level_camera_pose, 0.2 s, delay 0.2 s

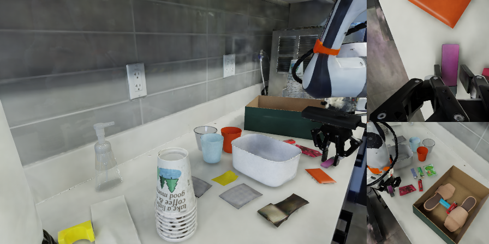R 449 358 630, 0 100 0, -55 0 83, 28. Camera 373, -1 32 95, 100 4 0
R612589407500600500445500583028

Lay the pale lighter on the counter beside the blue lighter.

R612585407500600500445500583028
